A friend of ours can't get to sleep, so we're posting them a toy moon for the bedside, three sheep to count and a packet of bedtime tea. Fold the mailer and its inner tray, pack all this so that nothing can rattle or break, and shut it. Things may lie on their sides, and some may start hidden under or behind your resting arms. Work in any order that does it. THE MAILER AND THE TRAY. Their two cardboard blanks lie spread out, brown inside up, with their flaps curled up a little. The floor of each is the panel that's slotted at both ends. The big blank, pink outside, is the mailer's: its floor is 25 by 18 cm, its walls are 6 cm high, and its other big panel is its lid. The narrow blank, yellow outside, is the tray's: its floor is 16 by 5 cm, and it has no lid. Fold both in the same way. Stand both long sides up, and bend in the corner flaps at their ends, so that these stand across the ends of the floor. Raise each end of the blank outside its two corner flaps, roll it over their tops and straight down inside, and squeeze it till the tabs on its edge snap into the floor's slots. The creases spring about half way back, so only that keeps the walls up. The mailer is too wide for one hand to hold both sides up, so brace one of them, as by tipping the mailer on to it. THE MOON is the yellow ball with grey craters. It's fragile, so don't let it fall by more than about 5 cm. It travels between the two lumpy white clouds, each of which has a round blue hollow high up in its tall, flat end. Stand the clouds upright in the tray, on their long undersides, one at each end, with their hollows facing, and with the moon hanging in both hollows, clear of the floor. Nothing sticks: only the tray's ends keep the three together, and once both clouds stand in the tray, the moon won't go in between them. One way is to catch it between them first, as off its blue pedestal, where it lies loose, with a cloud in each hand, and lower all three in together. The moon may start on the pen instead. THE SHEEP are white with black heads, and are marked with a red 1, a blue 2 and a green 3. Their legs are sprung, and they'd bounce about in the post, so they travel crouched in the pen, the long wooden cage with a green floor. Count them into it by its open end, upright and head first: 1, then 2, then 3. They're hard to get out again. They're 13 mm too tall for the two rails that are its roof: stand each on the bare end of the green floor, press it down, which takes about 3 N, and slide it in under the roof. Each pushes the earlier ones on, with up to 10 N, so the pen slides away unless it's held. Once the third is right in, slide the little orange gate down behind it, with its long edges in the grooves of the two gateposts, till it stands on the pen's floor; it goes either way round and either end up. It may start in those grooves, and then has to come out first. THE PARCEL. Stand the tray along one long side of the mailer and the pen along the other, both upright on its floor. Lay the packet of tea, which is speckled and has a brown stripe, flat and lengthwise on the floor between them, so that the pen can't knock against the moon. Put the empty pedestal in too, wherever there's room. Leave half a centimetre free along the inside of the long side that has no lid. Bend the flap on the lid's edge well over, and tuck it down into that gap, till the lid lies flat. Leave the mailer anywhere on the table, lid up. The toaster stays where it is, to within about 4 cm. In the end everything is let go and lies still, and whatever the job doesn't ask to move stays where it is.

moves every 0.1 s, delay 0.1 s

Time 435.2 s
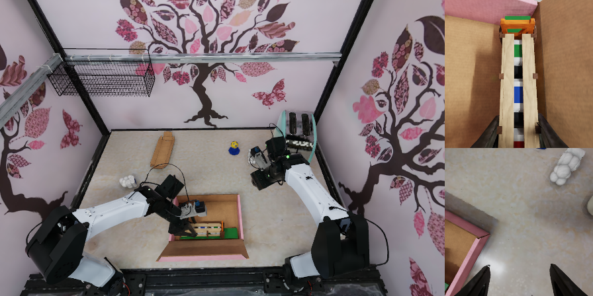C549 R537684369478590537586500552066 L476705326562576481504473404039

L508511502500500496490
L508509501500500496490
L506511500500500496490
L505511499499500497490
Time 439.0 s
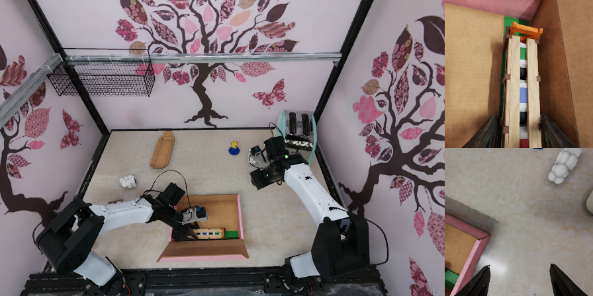C549 R536683370481590538590501544066 L478713326565574482503474403049

R504506500492527500500 L500467509
R506510499490527500500 L501455512
R506512499491522499500 L500458512
R507511499492521499500 L496458512502500499500
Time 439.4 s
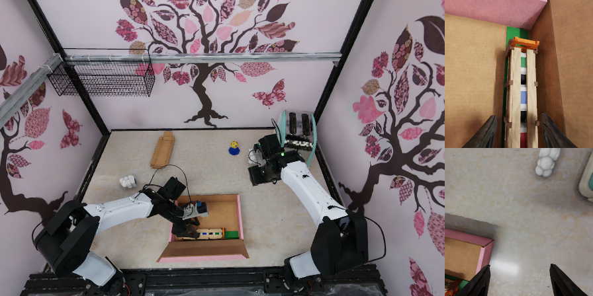C549 R536682370488592537598504520066 L479703330565574483504474403049

R506510498492522499500 L492460512500499501500
R505509499493519499500 L492464511
R505510499492520499500 L487470520503493502500
R505511499491522499500 L480479525504487504500
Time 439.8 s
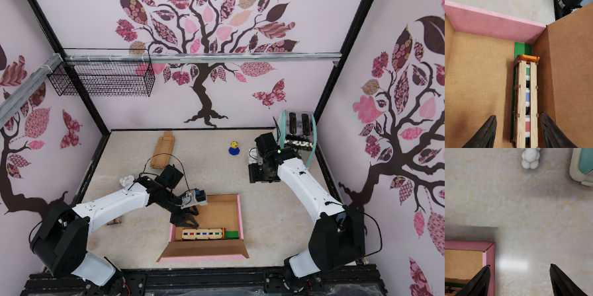C549 R536681370494594534600506502066 L477695335565575485508474404049

R505511499492518499500 L482484523504488504500
R505511498492520499500 L480486531507485505500
R506510497492521498500 L478488537508482506500
R505509498493518498500 L481490533508484505500
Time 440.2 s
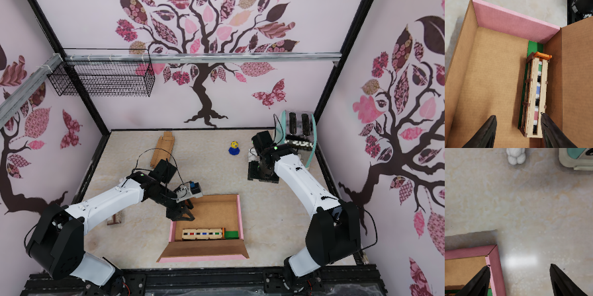C549 R536682370498595531598507484066 L471694341563578495523475406049

R505510497492519498500 L480489538509482505500
R506511496491522498500 L479488543511481505500
R506511497492518498500 L482487539510483505500
R506511496491519498500 L480485543511482505500
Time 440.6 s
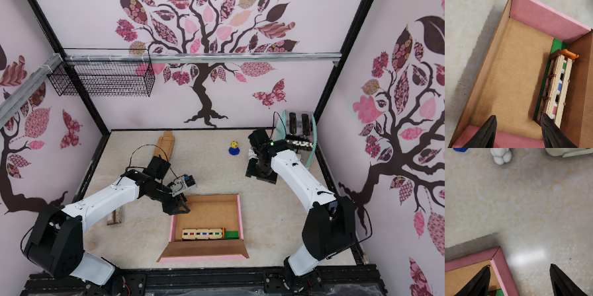C549 R536682370502596526594507467066 L465695350558581507539480410049

R507511495491521497500 L479485546512480506500
R506510496492518497500 L481486540511483505500
R506511496492516497500 L478488543511482505500
R507511495492514497500 L477489547511481506500
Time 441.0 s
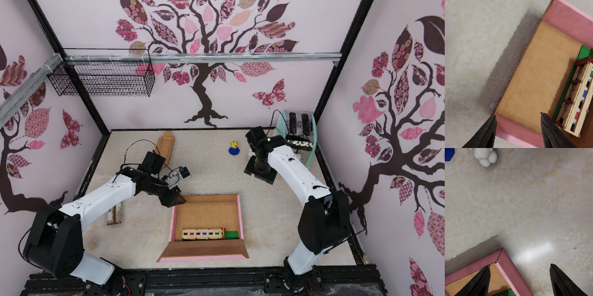C549 R536682370505597522588506453066 L460694357553583518551486415049

R506511496493512497500 L478489545510482505500
R506511496494508496500 L478492548510481506500
R507511496495505496500 L476494549510480506500
R506510497495503496500 L479493545509482506500
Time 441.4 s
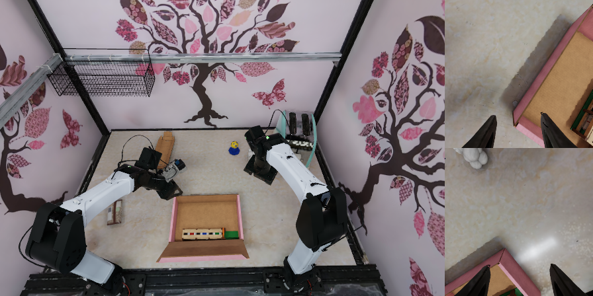C549 R536682370506598520584506446066 L455695367545584530565492424049

R506510497496502496500 L477493548508480505500
R506510498496502496500 L477493551507478503500
R505510498496501496500 L478493546506480502500
R506510498496501496500 L477495547506479502500
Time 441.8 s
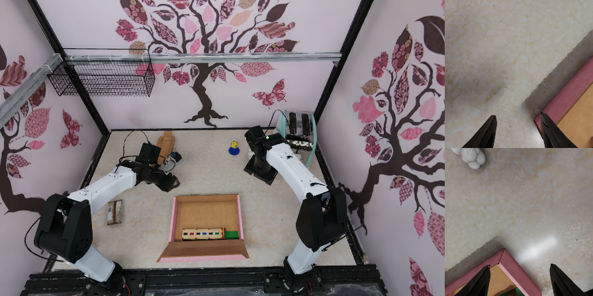C549 R536682370506598519583506445066 L449697378537585538577495437049

R505510498496501496500 L477496548505479502500
R505510498496501496500 L479495547506481502500
R506510498496501496500 L477497549505479503500
R506510498496501496500 L476497549505478503500
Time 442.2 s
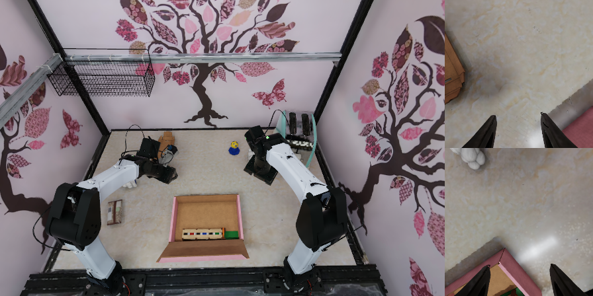C549 R536682370506598519583506445066 L444700390528586543588495453049

R505510498496501496500 L477496548505480503500
R505510498496501496500 L474497548505479503500
R506510498496501496500 L474498546505479503500
R506510498496501496500 L475497545505480503500
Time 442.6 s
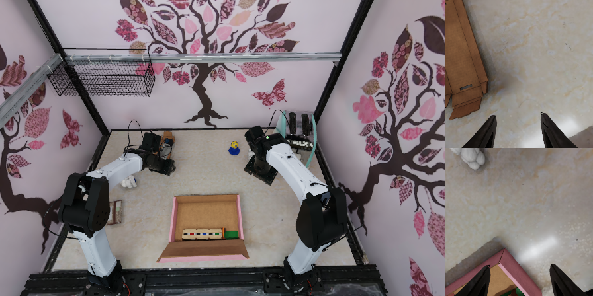C549 R536682370506598519583506445066 L440702400520586546594496467049

R505510498496501496500 L480495534505484503500
R505510498496501496500 L481494529505486503500
R506510498496501496500 L482493527505487503500
R505510498496500496500 L482493528504488503500
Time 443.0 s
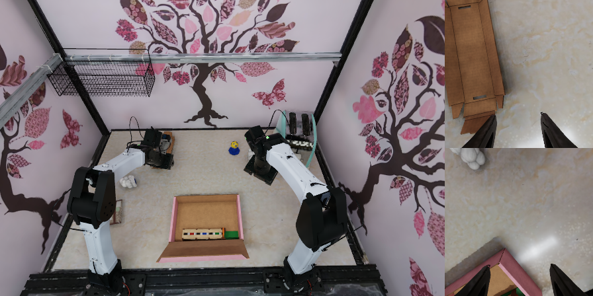C549 R536682370506598519583506445066 L437704407515586548597496477049

R505510498496500496500 L482494526504489503500
R506510498496500496500 L483495521503490503500
R506510498496500496500 L484495517503491503500
R505510498496500496500 L485495516502491503500
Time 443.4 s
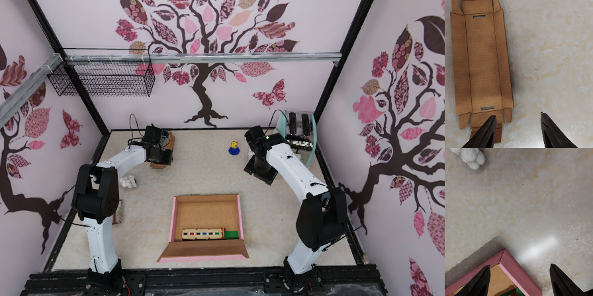C549 R536682370506598519583506445066 L435705412512586550599496484049

R505510498496500496500 L485495516502492503500
R506510498496500496500 L485495516502492504500
R506510497496500496500 L485496513502493504500
R505510497495500496500 L487495510502494504500
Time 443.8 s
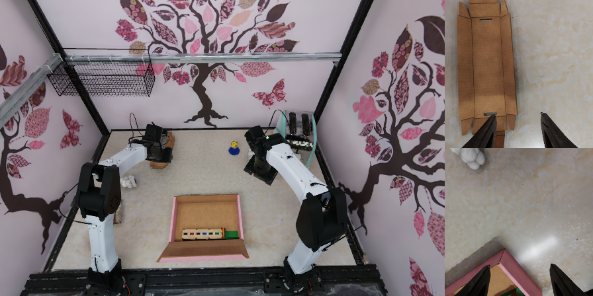C549 R536682370506598519583506445066 L434705415509586550599496488049

R506510497495500496500 L488495508502495504500
R506510498496500496500 L488493509503495503500
R505510498496500496500 L488493509503496503500
R505510498496500496500 L489493509503496503500
